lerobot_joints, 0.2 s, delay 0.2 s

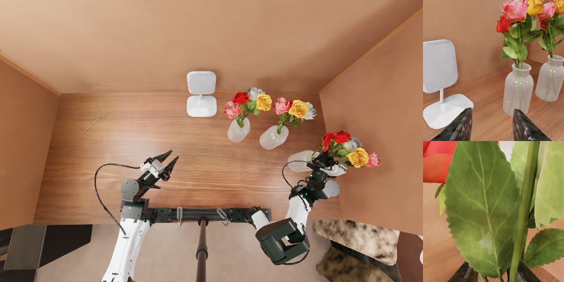R joints -55 78 34 41 -24 5, 287 -549 253, 86 -51 -5, -52 -85 -13, 25. L joints -6 38 22 15 37 -1, 259 114 302, 73 -68 -2, -68 -73 1, 34. Camera 149 -7 998, 24 -4 -97, 1 -100 4
{"right_j1.pos": -54.5, "right_j2.pos": 77.5, "right_j3.pos": 34.0, "right_j4.pos": 40.7, "right_j5.pos": -24.3, "right_j6.pos": 4.5, "right_grip.pos": 28, "left_j1.pos": -6.2, "left_j2.pos": 38.4, "left_j3.pos": 22.2, "left_j4.pos": 15.3, "left_j5.pos": 37.2, "left_j6.pos": -1.5, "left_grip.pos": 37}

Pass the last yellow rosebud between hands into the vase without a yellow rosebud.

{"right_j1.pos": -61.3, "right_j2.pos": 58.3, "right_j3.pos": 23.9, "right_j4.pos": 30.1, "right_j5.pos": -31.6, "right_j6.pos": 5.1, "right_grip.pos": 54, "left_j1.pos": -6.2, "left_j2.pos": 38.4, "left_j3.pos": 22.2, "left_j4.pos": 15.3, "left_j5.pos": 37.2, "left_j6.pos": -1.5, "left_grip.pos": 37}
